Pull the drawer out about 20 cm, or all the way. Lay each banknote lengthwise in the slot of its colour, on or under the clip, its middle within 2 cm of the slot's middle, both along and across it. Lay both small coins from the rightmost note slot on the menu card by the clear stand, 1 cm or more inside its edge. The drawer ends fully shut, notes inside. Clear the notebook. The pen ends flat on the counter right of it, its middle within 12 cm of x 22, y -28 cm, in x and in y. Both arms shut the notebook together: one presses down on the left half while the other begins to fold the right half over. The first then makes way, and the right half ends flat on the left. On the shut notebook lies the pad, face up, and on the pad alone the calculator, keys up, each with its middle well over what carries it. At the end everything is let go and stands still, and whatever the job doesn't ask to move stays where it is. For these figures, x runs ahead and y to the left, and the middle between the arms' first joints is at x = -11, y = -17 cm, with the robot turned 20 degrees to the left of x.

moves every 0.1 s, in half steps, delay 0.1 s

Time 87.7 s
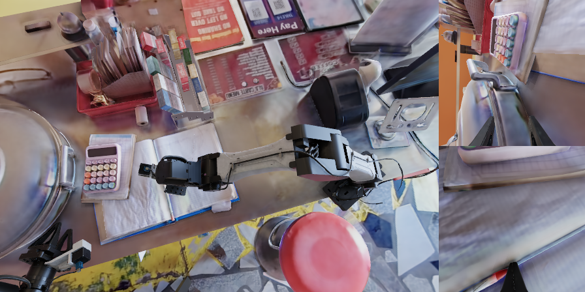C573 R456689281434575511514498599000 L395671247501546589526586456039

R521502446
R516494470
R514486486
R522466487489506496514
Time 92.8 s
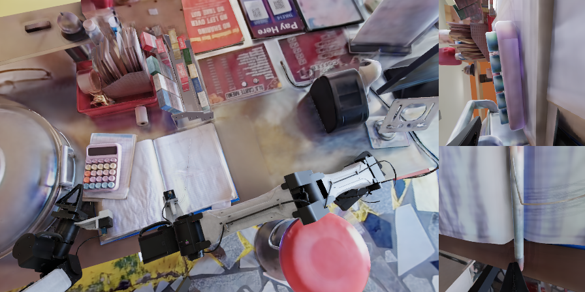C573 R466690242468595500591530529001 L399683274515525596497597475068

R523452502 L503498510
R523448500 L505496504504500495484
R522446500 L503492503506500496484
R515446499 L504488501510500497476
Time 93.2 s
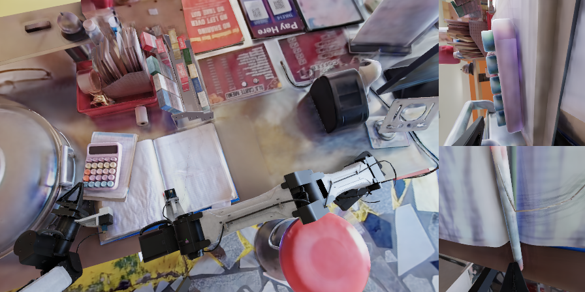C573 R468690243470595501591529529001 L399683275514525596498597475057

R511450498 L504480501513500499485
R510454497 L504474500515500499460
R508454497 L506484496513502501460
R508454497 L510500491506502500463
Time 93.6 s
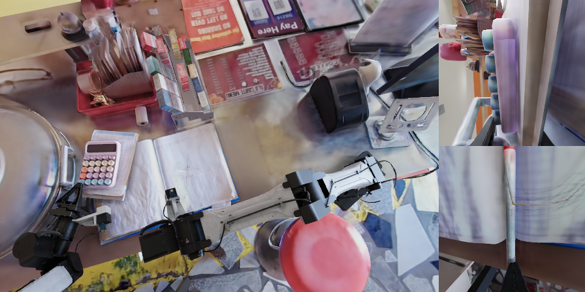C573 R468689243471596502592528528001 L398679276513519597500598481037

R505458498 L511514489500504500465
R503470499 L511516489498504499465
R501490498 L511516489498504499465
R503508499 L513514490
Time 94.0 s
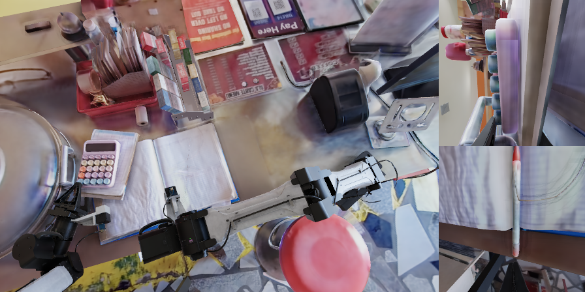C573 R469682243468595501591531528001 L398678277513517598499599483035

R503514499 L514514491
R501514498 L514514491
R501512498 L512514492
R501512498 L509514493
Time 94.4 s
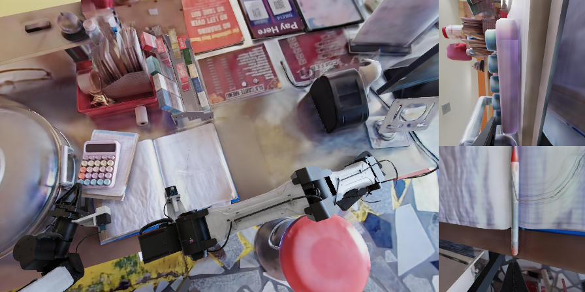C573 R469682244468595501591530528001 L398678276513516598499599484035

R501512498 L508514495
R501512498 L510514495496504499490
R501512498 L510512495494504498490
R501512498 L508512497494504498490
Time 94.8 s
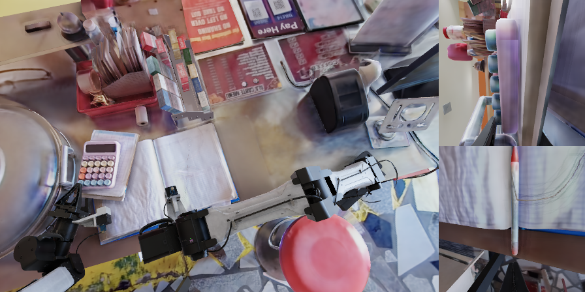C573 R469682244468595501591530528001 L398678276513516598499599484035

R501510498 L506512496
R501510498 L506512496
R501510498 L505510498
R501508498 L507508498
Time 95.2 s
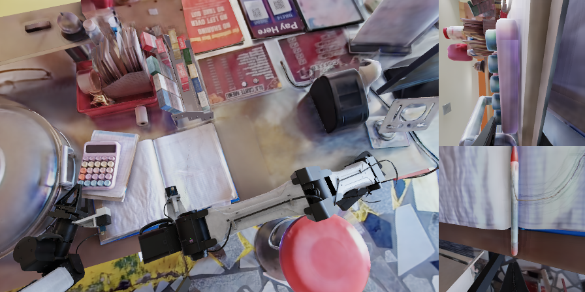C573 R469682244469595501591530528001 L398678276513516598499599484035

R498504499 L505508498
L505508498
L505508498
L504508500
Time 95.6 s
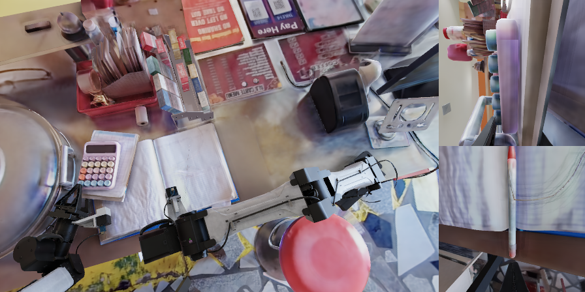C573 R469684243470595501591529528001 L398679275513516598499599484035

R498496499 L504508500
R498496499 L504506500
R498496499 L504506500
R498496499 L504506500
R498496499 L504506500
R498496499 L504508500
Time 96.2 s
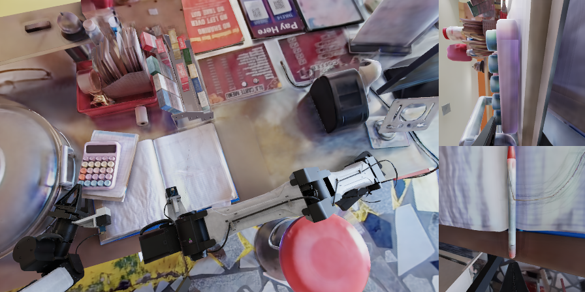C573 R469684243470595501591529528001 L398678275514516598499599484035

R498496499 L504508500
R498496499 L504508500
R498496499500500500520 L504508500
R498496499500500500520 L503506499
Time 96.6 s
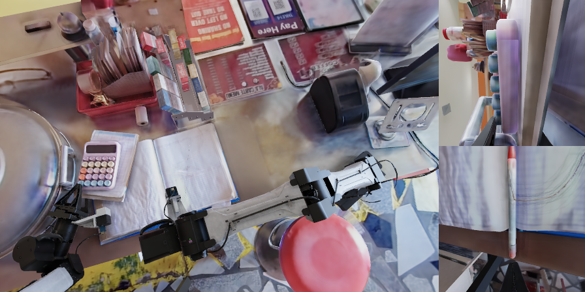C573 R469684243469595501591529528006 L399678275514516598498599484035

R498496499500500500511 L503506499
L504508500
R506506502 L503506499
R506506502 L503506499
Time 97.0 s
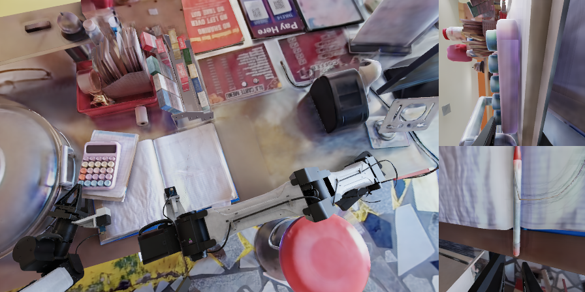C573 R469682243468595501591530528020 L399678275514516598498599484035

R504506501 L503506499
R504504501 L503506499
R502506501 L503506499
R498504499 L503506499
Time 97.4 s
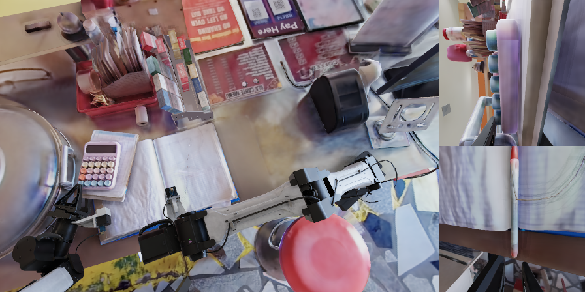C573 R469683243469595501591529528020 L399679275514516598498599484035

R493516502 L503506499
R487532501 L503506499
R484540502 L503506499
R480540501 L503506499
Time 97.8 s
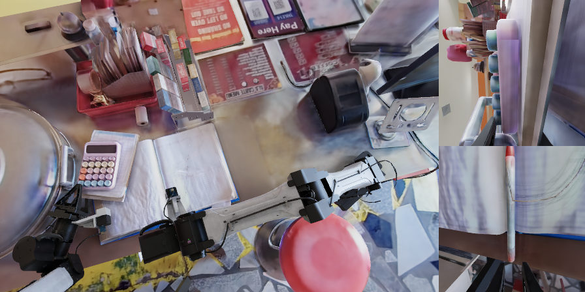C573 R469687243471596502592527528020 L399679275514516598498599484035

R480524501 L503506499
R478508500497500507500 L503506499
R480496501497500507500 L503506499
R485494501497500507500 L503506499
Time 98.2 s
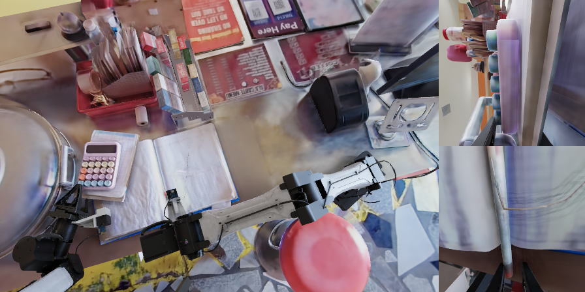C573 R468692243472596502592526528020 L399679275514516598498599484035

R487496501498500506479 L503506499
R489496502498500506479 L503506499
R492498503499500504492 L503506499
R497498503499500502492 L503506499
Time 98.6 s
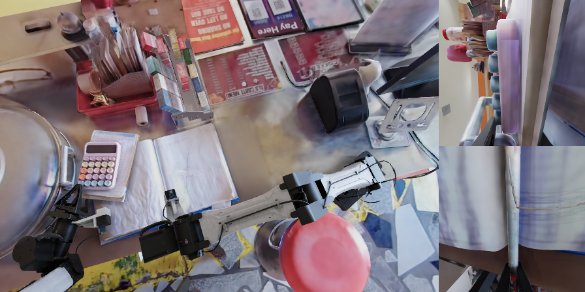C573 R467691243470595501591529528008 L399679275514516598498599484035

R497500501499500502492 L503506499
L503506499
L503506499
R499494502 L503506499
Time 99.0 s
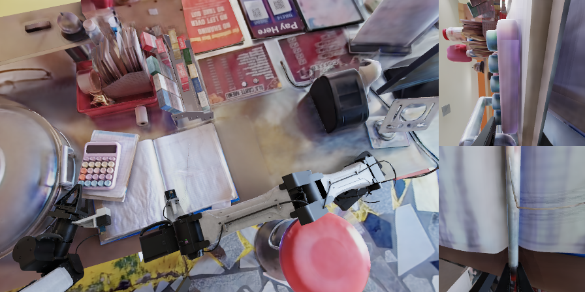C573 R467692243469595501591529528008 L399679275514516598498599484036

R499494502 L503506499
R499494502 L503506499
R499494502 L503506499
R499494502 L503506499
R499494502 L503506499
R499494502 L503506499
R499494502 L503506499
R499494502 L503506499
R500494500 L503506499
R500494500 L503506499
